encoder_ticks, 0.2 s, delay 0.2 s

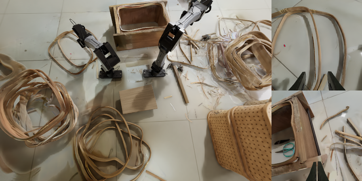R joints -45 89 89 -59 -34 -22, 326 -392 271, 69 10 -71, -13 -96 -26, 5. L joints 41 61 38 -21 2 2, 243 395 156, 57 44 -69, 61 -80 0, 40. Camera -414 5 898, 28 -3 -96, -4 -100 2
1534,3060,3059,1373,1660,1794,5,2511,2737,2481,1804,2075,2075,40

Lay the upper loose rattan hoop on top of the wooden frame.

1534,3060,3059,1373,1660,1794,4,2514,2742,2470,1805,2086,2079,40
